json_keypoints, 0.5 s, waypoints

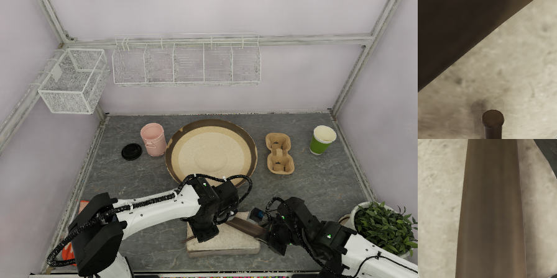R 138 -109 88, 27 59 -76, 91 -42 0, 31. L 143 73 92, -3 6 -100, -91 -42 0, 9. Camera -115 37 877, 63 1 -78, -1 -100 -2
{"right": {"points": [105.5, -180.5, 179.6, 114.8, -98.8, 88.5, 161.0, -120.2, 88.3]}, "left": {"points": [146.5, 66.4, 212.0, 129.7, 66.9, 92.3, 156.0, 79.1, 92.2]}}

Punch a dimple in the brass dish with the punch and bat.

{"right": {"points": [105.3, -180.4, 178.8, 128.9, -105.4, 87.6, 147.0, -113.8, 87.6]}, "left": {"points": [150.3, 60.8, 214.9, 139.4, 57.6, 95.1, 157.4, 66.2, 94.9]}}
